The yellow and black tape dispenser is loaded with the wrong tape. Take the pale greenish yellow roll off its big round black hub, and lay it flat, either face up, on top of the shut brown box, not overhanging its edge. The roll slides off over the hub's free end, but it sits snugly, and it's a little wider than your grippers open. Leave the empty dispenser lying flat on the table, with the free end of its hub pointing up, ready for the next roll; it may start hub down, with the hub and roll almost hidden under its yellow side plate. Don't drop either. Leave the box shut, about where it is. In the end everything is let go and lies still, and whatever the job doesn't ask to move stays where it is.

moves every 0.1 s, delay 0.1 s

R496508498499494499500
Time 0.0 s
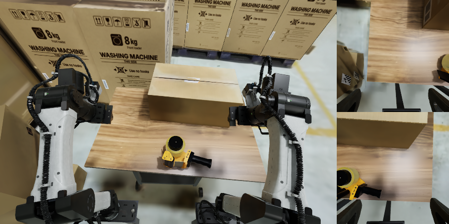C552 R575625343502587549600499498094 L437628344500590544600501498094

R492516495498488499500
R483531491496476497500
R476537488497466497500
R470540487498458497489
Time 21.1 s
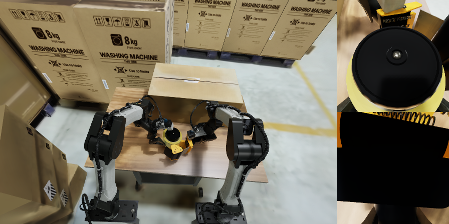C552 R548696357471595493468497595036 L504686355572568483482495402089

R505507498497502497490 L506492503503501495490
R504506498497502497490 L505494503503501496490
R504506498497502497490 L504495503503502496490
R503506498497502498490 L504496503503502497490
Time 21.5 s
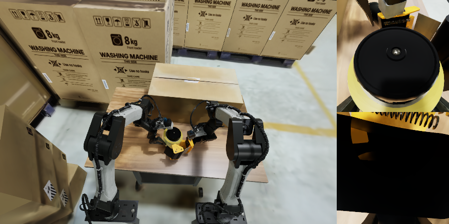C552 R549696357472596493468497595036 L504685355573566483482495402089

R503506498497502498490 L504496503503502497490
R503507497497502498490 L504497502503502497490
R503507496497502498490 L503498501502502497490
R503507496496502498490 L503498500502501497490
R503507496496502498490 L502498499499500499490
R503508496496502498490 L500498498496498501490
R503507495496502498490 L501497498495497502490
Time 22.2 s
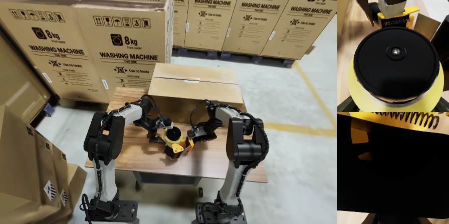C552 R549696358472596494468496595036 L504684356573566484482496402088

R503508495496502498490 L501497499493496502490
R503508494496502498490 L502496499493497502490
R503509493496502498490 L501496498493497502490
R503509493496502497490 L502496497493496501490
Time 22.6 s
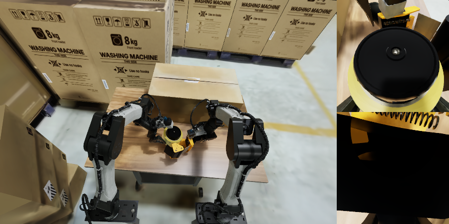C552 R548695358471596495468496595036 L504684356573567484482496402088

R504509493496501497490 L503496497493496501490
R504510493496501497490 L503497497493496500490
R504510493496501497490 L503497497493496500490
R504509493496501497490 L503497497493496500490
R504509493496501497490 L503497497493496500490
R504509493496501497490 L503497497493496500490
R504510493496501497490 L503497497493496500490
R504509493496501497490 L503497497493497500490
R503510493496501497490 L502497497493497500490
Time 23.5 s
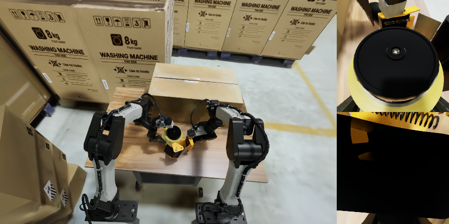C552 R549695358471595494468496595036 L504683357572567484482496402088

R503510494496501497490 L502497497494497500490
R503510494496501496490 L501500496494497499490
R498506495 L498506495496498501460
R492500497499500504490 L496510495497499502460
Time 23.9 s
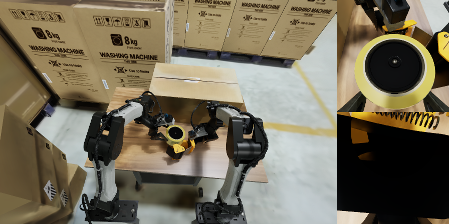C552 R552698357477597492469501595036 L506680357575565484484493401077

R490498498500501505490 L495512496498500503460
R490498498500501505490 L495511496498500503460
R490498498500501505490 L495511496498500503460
R491498499500500505490 L495511496499500503490
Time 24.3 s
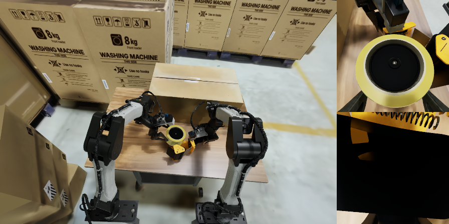C552 R552698357478597491470502595036 L506680357575564483485492401076

R491497500501500504490 L496510497
R493496501501500504490 L496509499
R493495503501500504490 L496508500
R493494504502500504490 L497507501
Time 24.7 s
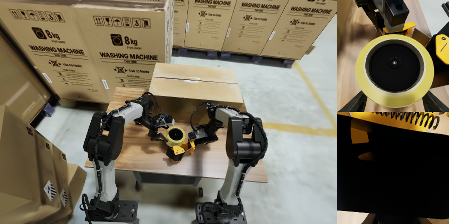C552 R552699355478597490470503595036 L506680356575564483485491402076

R494494504502500504490 L497507500
R494494504502500503490 L497507500
R494495504502500503490 L497506500
R495495504502500503490 L498506500
R495495504502501503490 L498506500
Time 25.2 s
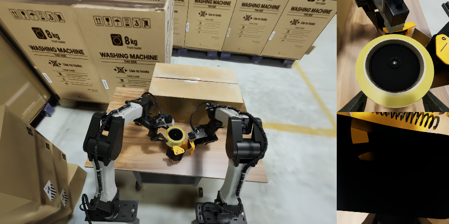C552 R552699355478597490469503595036 L505680355575564483485491402076

R495495504502500503490 L500504500500500502504
R495495504502500503490 L501503500
R495495503501501503490 L502503499499500502514
R495495503501501503490 L504503499
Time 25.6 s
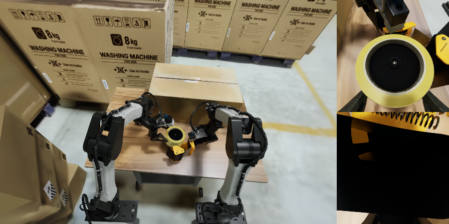C552 R552699356478597490469503595036 L505680356575564483485491402078

R496495503501500503490 L505503499
R500495503 L505504498499500502494
R501496503 L505504499
R501496502 L506504498499499503500
